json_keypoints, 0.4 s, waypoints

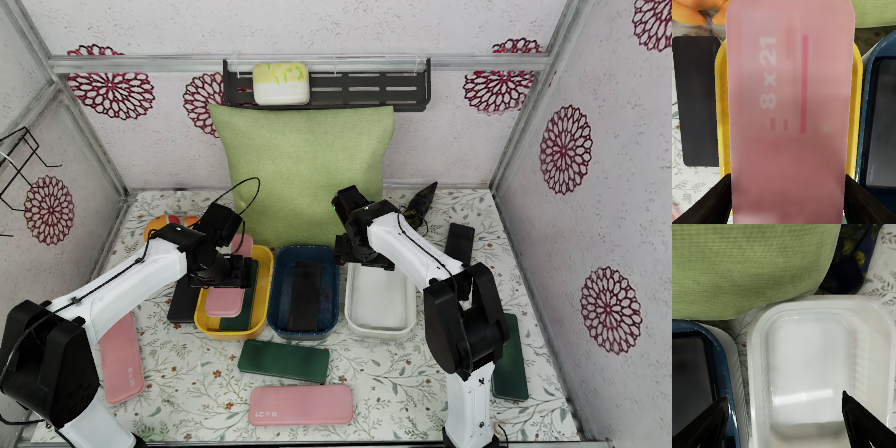R 409 -145 122, 32 -6 -95, -13 -99 2, 86. L 355 163 131, 32 -1 -95, -2 -100 0, 76. Camera -108 -69 878, 64 -1 -77, -2 -100 0
{"right": {"points": [370.8, -137.7, 235.2, 416.4, -93.0, 120.7, 402.2, -197.8, 123.0]}, "left": {"points": [316.9, 164.3, 245.1, 353.9, 115.4, 131.3, 356.2, 211.5, 131.4]}}

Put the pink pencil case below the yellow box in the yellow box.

{"right": {"points": [409.8, -300.7, 235.4, 460.6, -258.3, 122.2, 435.1, -361.1, 121.8]}, "left": {"points": [317.3, 163.9, 245.3, 355.1, 135.2, 131.7, 356.4, 190.1, 131.5]}}
